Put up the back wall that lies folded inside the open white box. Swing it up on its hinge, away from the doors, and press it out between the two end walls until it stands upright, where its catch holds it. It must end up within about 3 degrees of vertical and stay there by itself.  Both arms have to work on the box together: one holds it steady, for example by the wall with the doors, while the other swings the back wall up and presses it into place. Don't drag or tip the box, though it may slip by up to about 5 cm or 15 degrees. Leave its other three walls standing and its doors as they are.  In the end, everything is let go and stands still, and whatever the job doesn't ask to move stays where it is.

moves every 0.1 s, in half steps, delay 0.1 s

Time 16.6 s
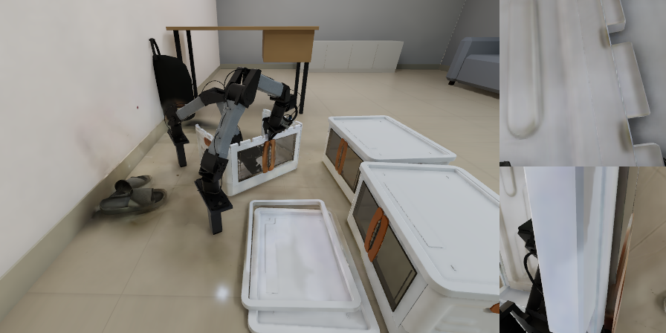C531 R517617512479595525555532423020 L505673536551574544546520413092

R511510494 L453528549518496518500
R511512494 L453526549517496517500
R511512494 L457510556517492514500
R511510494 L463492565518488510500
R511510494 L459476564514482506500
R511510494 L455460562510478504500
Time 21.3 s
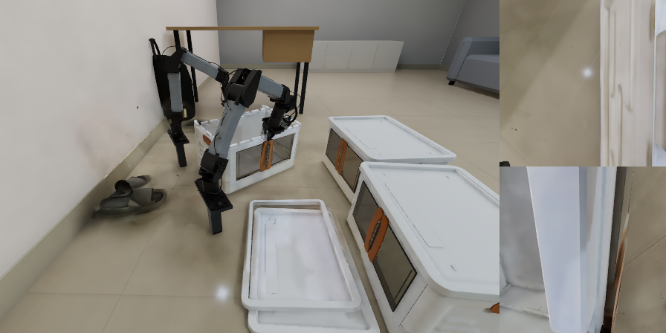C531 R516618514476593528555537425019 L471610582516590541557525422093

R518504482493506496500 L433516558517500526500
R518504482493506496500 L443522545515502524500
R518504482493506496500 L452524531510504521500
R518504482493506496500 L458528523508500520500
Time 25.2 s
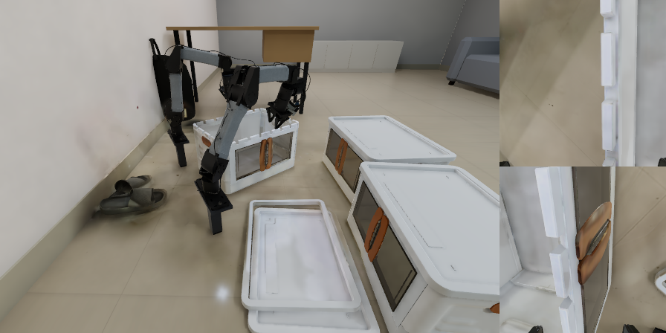C531 R522596506478594526552533421050 L468590581502588547553539425093

R507476499503496494500 L534462472490502482500
R499486504 L527476473490502484500
R494488503 L526480475489502486500
R494488503 L526480475489502486500
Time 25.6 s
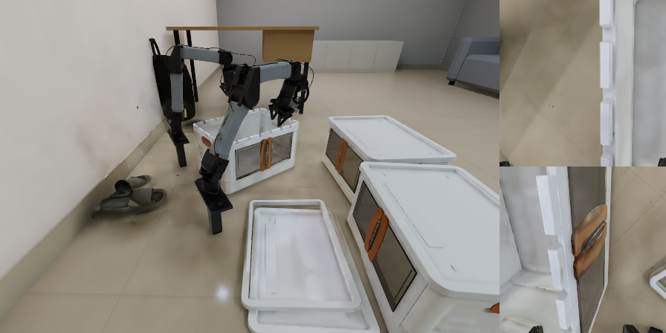C531 R524593505479594527552534422050 L469587580503588547554538425093

R494488503 L526478475489502486500
R496488504 L520484477490502487500
R496492504 L511492483492502491500
R496494501 L506496489493502496500
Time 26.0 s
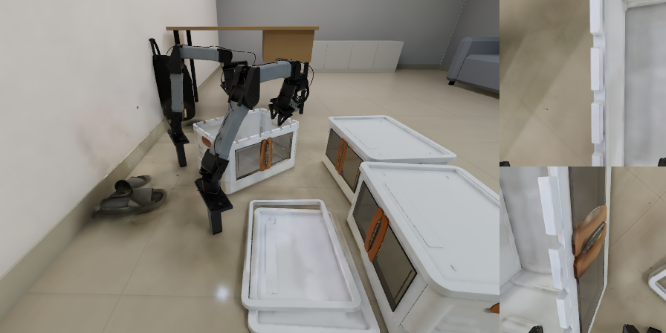C531 R525593505480594527553533422050 L471585578506589545555535424093

R496494501 L504496493
R497494503 L503494497
R497494503 L501496501
R497496503 L501496501
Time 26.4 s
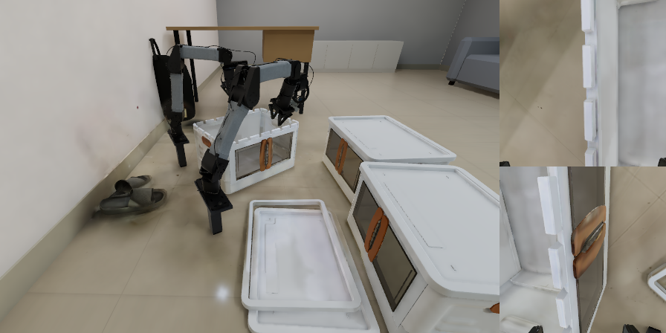C531 R525593505480594526553533422050 L472585577507590542555532423093

L501496501
L501496501
L500496503
L500496503
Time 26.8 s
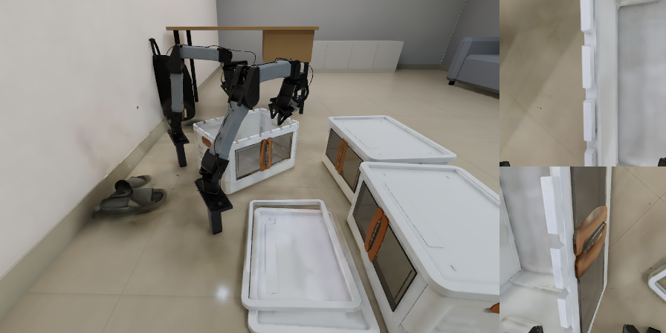C531 R524592505480594527553533422050 L472585577508590542555532423093

L499496501
L499496501
L499496501
L499496501
L499496501
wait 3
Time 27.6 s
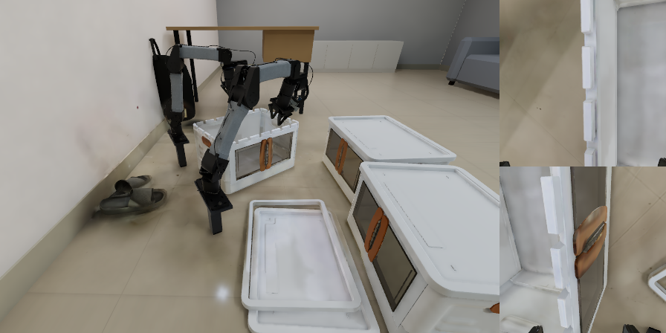C531 R524592505480594527553533422050 L472585577508590542555531423093

hold
hold
hold
hold
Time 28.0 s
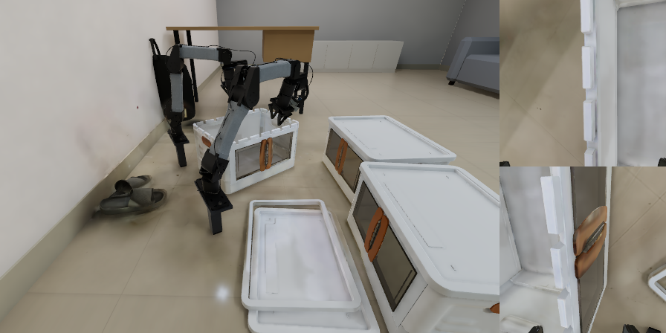C531 R524592505480594527553533422050 L472585577508590542555531423093

hold
hold
hold
hold
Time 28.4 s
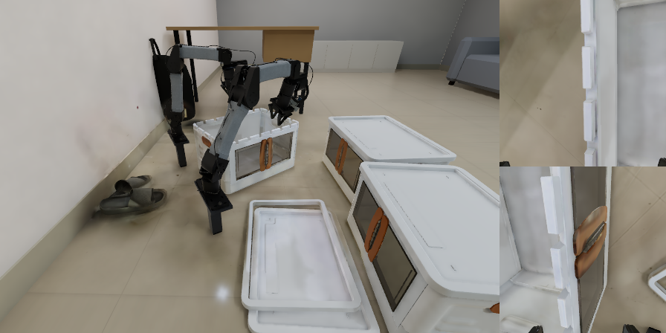C531 R524592505480594527553533422050 L472585577508590542555531423093

hold
hold
hold
hold
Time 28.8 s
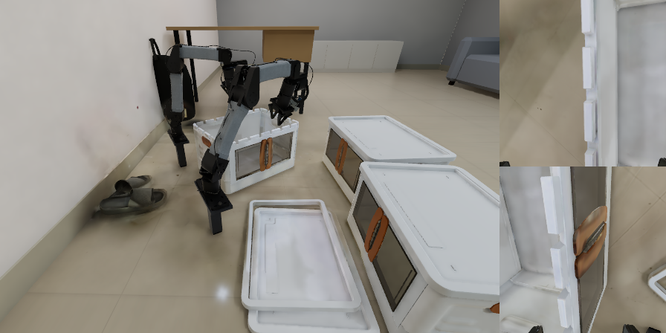C531 R524592505480594527553533422050 L472585577508590543555531423093

done
